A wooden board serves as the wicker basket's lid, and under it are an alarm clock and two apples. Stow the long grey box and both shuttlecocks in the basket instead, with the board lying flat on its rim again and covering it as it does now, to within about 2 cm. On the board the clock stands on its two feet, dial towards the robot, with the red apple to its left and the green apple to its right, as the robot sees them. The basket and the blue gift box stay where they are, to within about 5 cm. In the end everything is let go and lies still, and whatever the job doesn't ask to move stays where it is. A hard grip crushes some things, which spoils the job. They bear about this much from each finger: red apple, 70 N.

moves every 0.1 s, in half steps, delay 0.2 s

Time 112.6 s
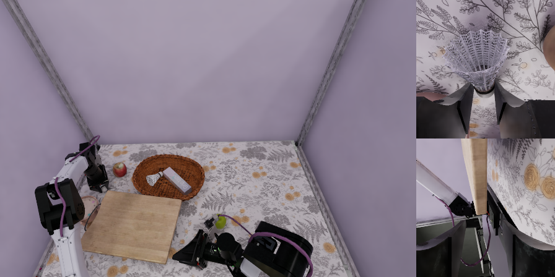C545 R472700306406522526521598496051 L373719385490597520590500544027

L502422498
L503410496
L503432490
L506456487
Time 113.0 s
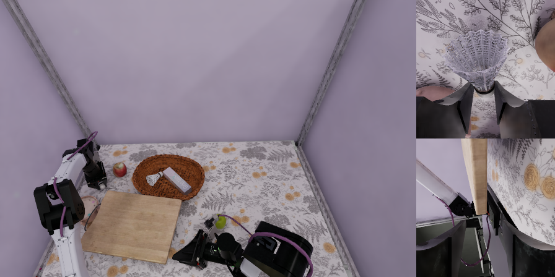C545 R472700306406522526521598496051 L372711387489597521590500544027

L506482483494500499490
L506490485
L505490493
L503488496
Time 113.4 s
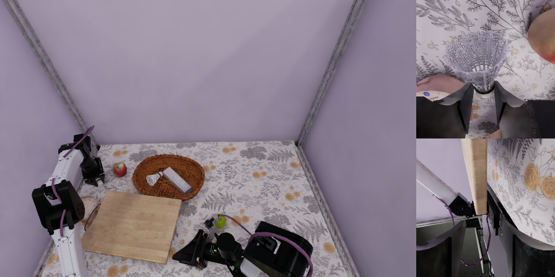C545 R472700306406522526521598496051 L372707386490597520590501543027

L502488500
L502488500
L502488502
L500488502
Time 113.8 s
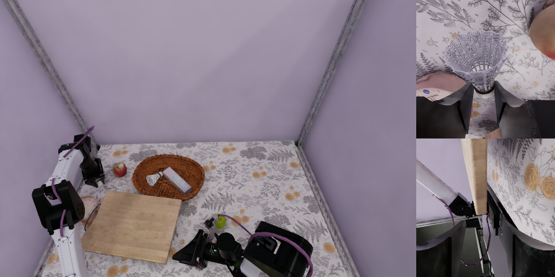C545 R472700306406522526521598496051 L373707385490598519590501543027

L501488504
L501490504
L501490504
L502490502
L500490502
L500492502
L500492502
L502492502
L500492502
L500494502
hold
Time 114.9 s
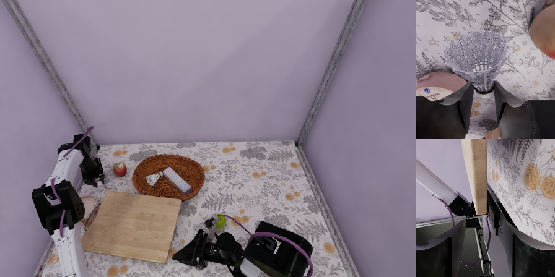C545 R472700306406522526521598496051 L372707385490598519590501544027

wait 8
L510470499504500501490
L522438499508500501490
L553404497512498502490
L581378495516498502490
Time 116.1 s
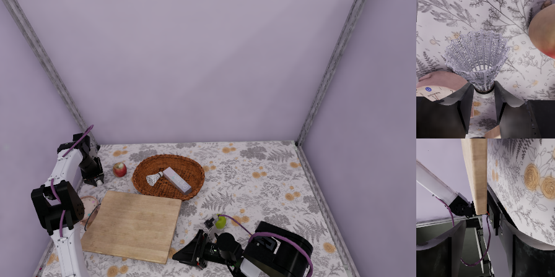C545 R472700306406522526521598496051 L372705385489597520590501543027

L598394493514496500490
L602426490508494497490
L595462487501492496490
L563496484494490497490
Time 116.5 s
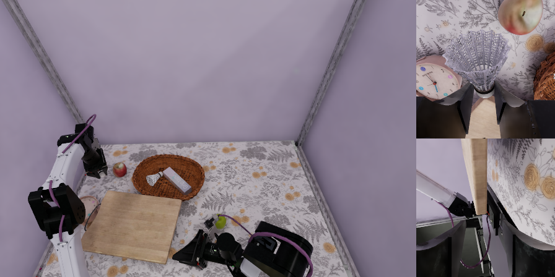C545 R472700306406522526521598496051 L384688386488595529591499541027

L561512482490488497490
L565512481492488497490
L581512481492488497490
L569512479492492497490
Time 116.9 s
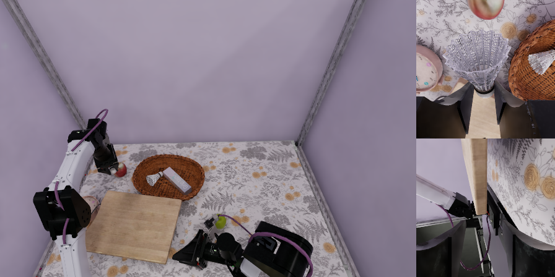C545 R472700306406522526521598496051 L396684386489594531591497542027

L575512480494492497490
L574516478492490497490
L578518478492488499490
L559516482492488499490
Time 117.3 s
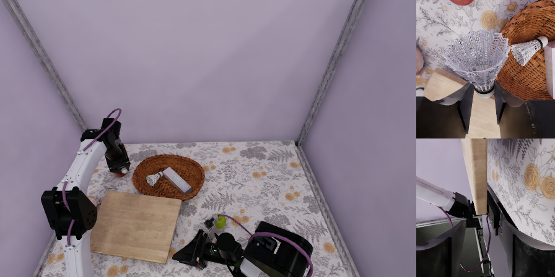C545 R472700306406522526521598496051 L410683385490595531590496542027

L567516481492490499490
L571518482492490499490
L579518485494488499490
L558516490494488501490
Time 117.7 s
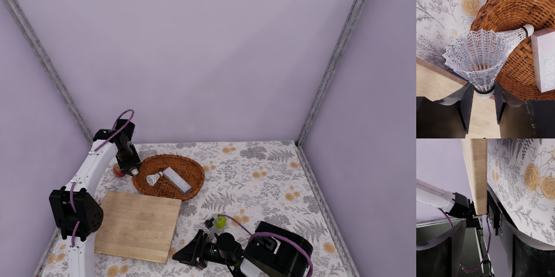C545 R472700306406522526521598496051 L421683384490595530590495543027

L566522493494490499490
L568532493492490501490
L576548490490488501490
L558556492486490502490
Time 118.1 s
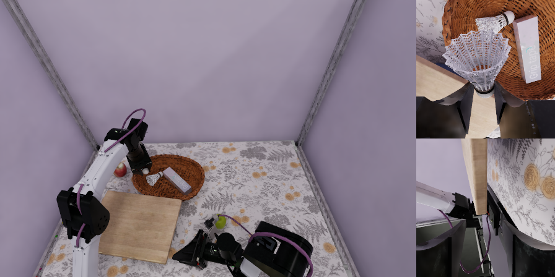C545 R472700306406522526521598496051 L433680382492594532589493544027

L562570490485490504490
L562578492487490504490
L557578494487488504490
L535570497489490505490
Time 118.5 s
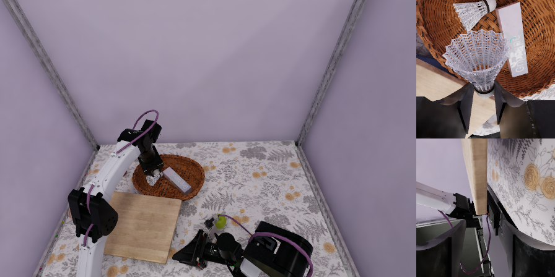C545 R472700306406522526521598496051 L444682381493594532589492545027

L516562502489492505490
L499550504491492505490
L493546507493492505490
L491570507489492507490
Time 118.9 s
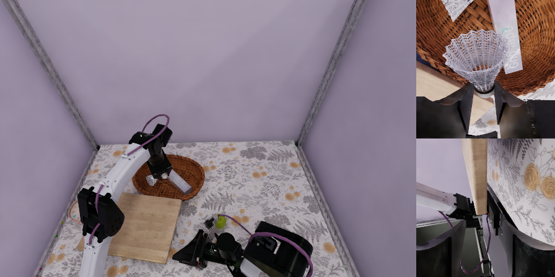C545 R472700306406522526521598496051 L451686380492595530588493546027

L491594505487494506490
L492618503485496508490
L490630497483496508490
L492628501483496508490
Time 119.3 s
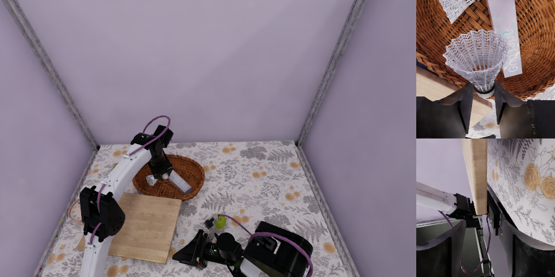C545 R472700306406522526521598496051 L451690380491595529588494548027

L492624503485496506490
L492610503487496506490
L490600497489496507490
L490584497491496505490
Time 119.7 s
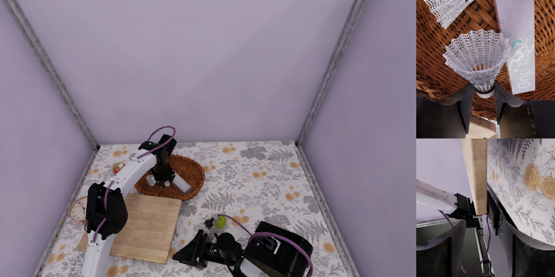C545 R472700306406522526521598496051 L451705380489597523588499548027

L489574494493496505490
L489562494494496503490
L487554492491496505490
L487546490491496505490
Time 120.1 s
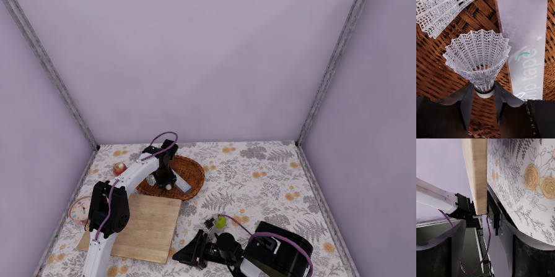C545 R472700306406522526521598496051 L452711381489597523588499548027

L487542488491496505490
L486540488491498505517
L486542488489498505517
L486538488489498505516
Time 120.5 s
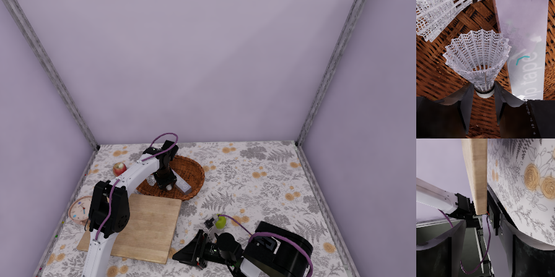C545 R472700306406522526521598496051 L452712381489597523587499548027

L489530490492498503500
L493514493
L499498496
L502492500
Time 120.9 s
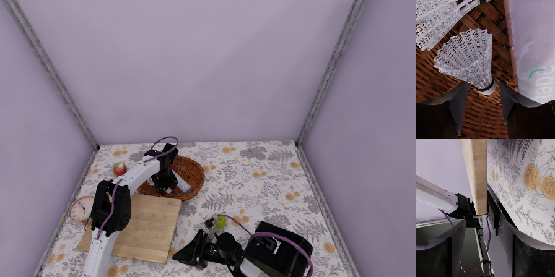C545 R472700306406522526521598496051 L450718380487597518587503549043

L502472500
L502454500
L502426500
L504402503
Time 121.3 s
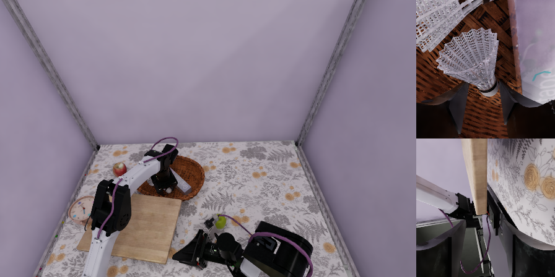C545 R472700306406522526521598496051 L450718379486597518587503549043

L503392505
L501398496
L498432488
L496468483494500503500
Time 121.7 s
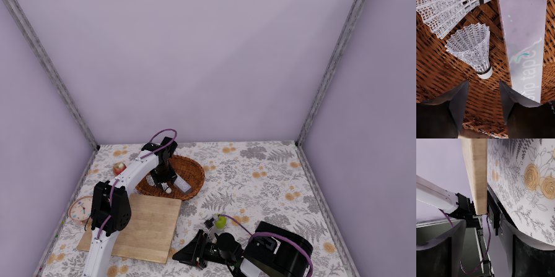C545 R472700306406522526521598496051 L451706382488597521587501549043

L495498479491500505500
L496504485492500503500
L499500492
L501498494
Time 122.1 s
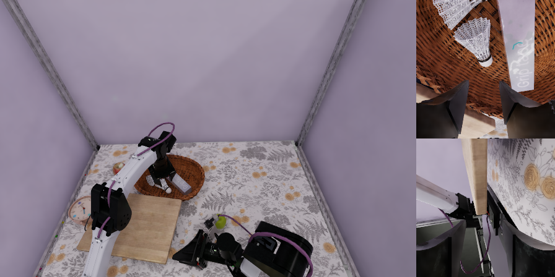C545 R472700306406522526521598496051 L450700381487597520587501550043

L502496498
L504492501
L504492503
L504494501
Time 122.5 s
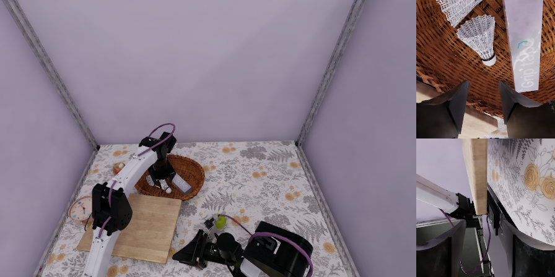C545 R472700306406522526521598496051 L450700380486597518587503550043

L504496501
L504496503
L502498502
L502498500
L502498500
hold
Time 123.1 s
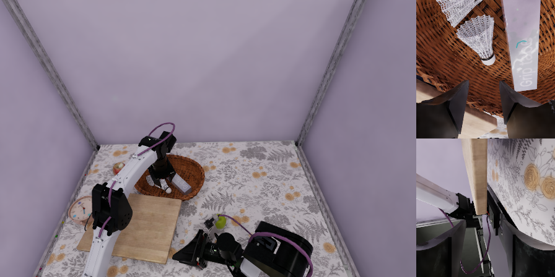C545 R472700306406522526521598496051 L450700380486597518587503550043

L502470500
L502440500502500500500
L502442500
L494440487504502501500
L482446469500502502500
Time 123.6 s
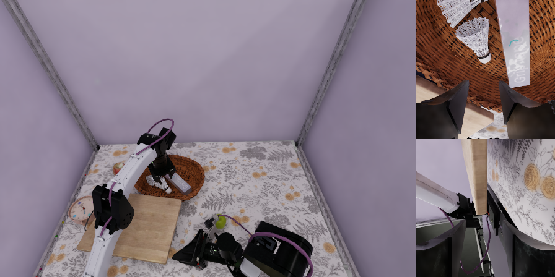C545 R472700306406522526521598496051 L451693383488597523587499550043

L480438471504504501500
L481400479521506495482
L478372483534508490482
L477368489540508489487
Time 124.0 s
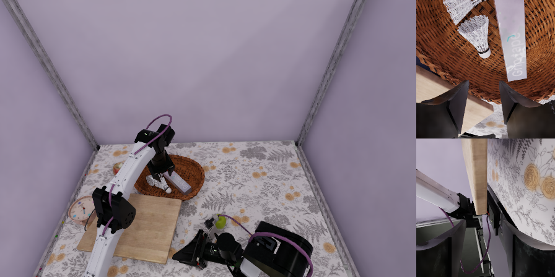C545 R472700306406522526521598496051 L450689381488597522587499550040

L466374499544514488500
L453394502542518490500
L444416496536520491500
L435430491531526492500
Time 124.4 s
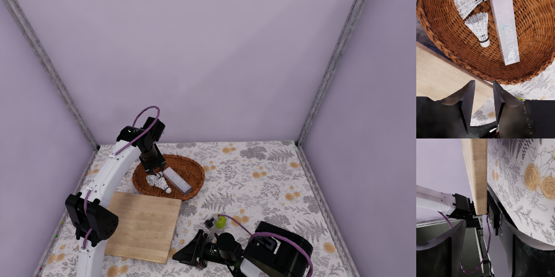C545 R472700306406522526521598496051 L446670376493592538588487546025

L433440487529530492500
L430448480527536494500
L453460489523530495500
L453468488519532497500
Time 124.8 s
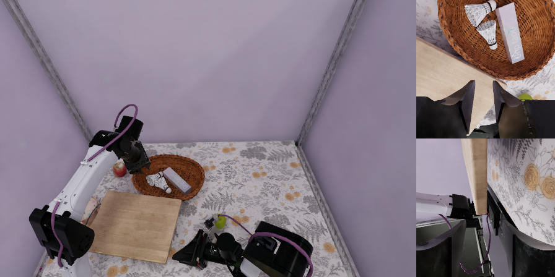C545 R472700306406522526521598496051 L435664372499589546590481539025

L450476485516536498500
L435486471512540498500
L446484478512532500500
L449478477516534500500
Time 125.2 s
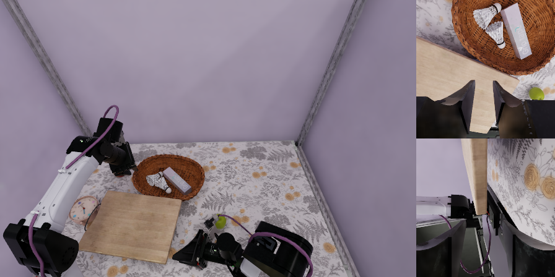C545 R472700306406522526521598496051 L424662368505587549594479528025

L451480475516538500500
L440488466514540500500
L447488475512532500500
L449486473512534500500
